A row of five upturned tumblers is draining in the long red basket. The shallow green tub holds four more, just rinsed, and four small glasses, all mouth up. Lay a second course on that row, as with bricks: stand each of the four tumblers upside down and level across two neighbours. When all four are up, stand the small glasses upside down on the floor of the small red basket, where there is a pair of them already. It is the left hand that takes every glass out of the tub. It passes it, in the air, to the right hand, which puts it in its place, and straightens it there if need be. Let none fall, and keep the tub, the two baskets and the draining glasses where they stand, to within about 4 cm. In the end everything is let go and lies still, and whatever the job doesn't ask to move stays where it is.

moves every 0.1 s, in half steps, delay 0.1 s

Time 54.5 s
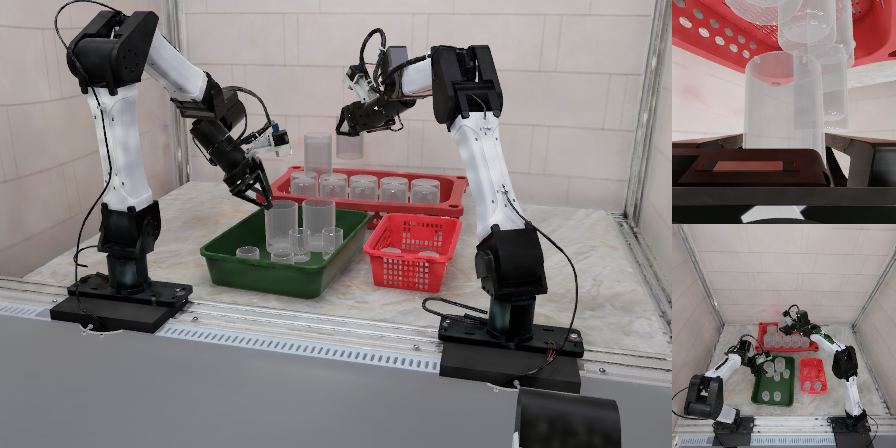C520 R509572613446550568423503437065 L468600558562579502492504600084

R497518500 L509470511505496494500
R497518500 L507472510505496494500
R497518500 L507476507504496496500
R497518500 L507478507504496496500
R497518500 L506478508504496496500
R497518500 L506478508504496496500
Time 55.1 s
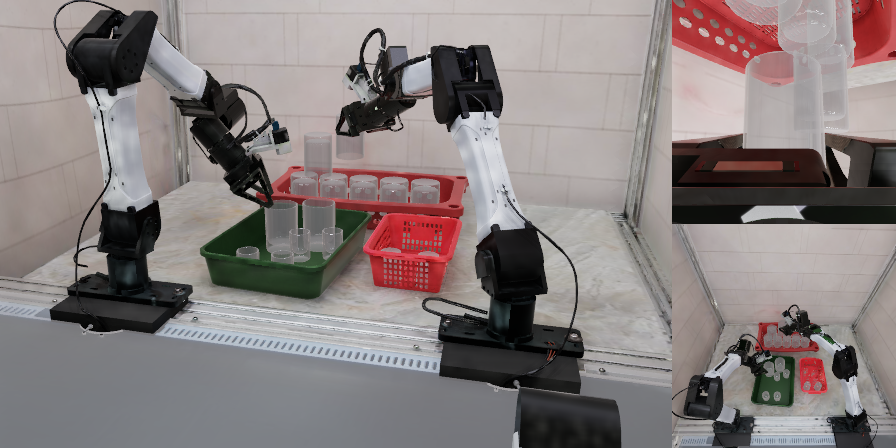C520 R509572613446550568423503436065 L468599559562578503492503600084

R499516499 L506478508504496496500
R499510499 L506478505503496494500
L506478508503496494500
L506480505501496496500
L506484505
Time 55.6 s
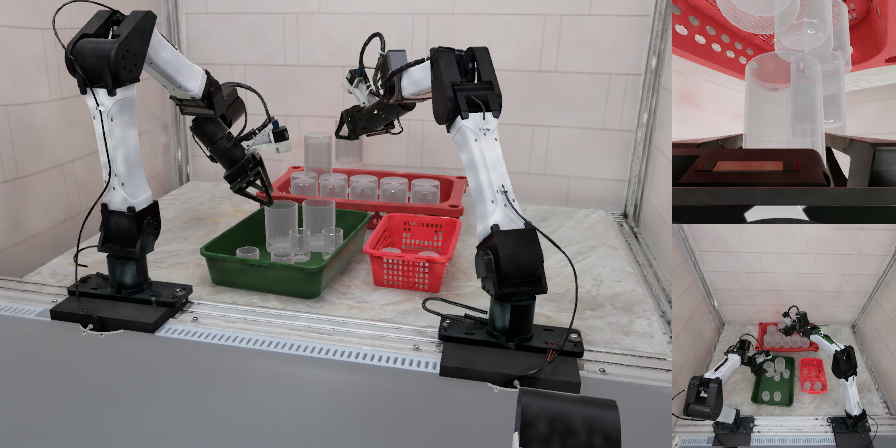C520 R508574613446551566423502436065 L468598559563578503492502600084

L506486503
L504488504
L504488504
L504488504
L506488503
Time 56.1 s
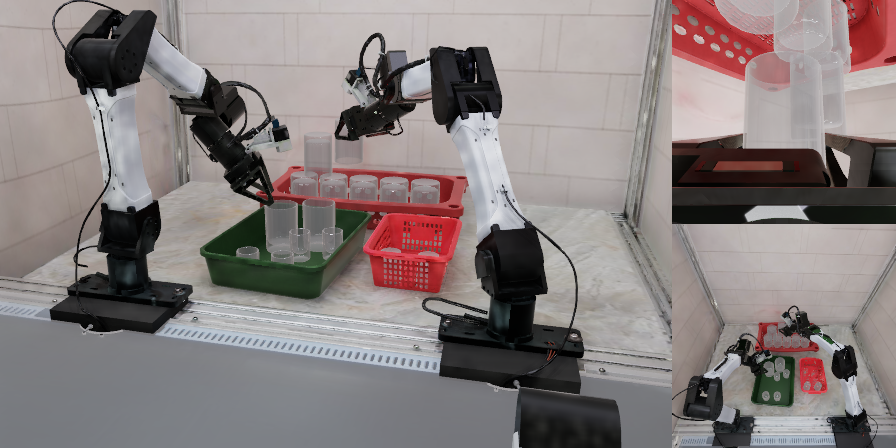C520 R508574613445551566424502436065 L468597559563578504491502600084

L506488503
L503488503
L503488503
L503488503
L504488501
L504490501
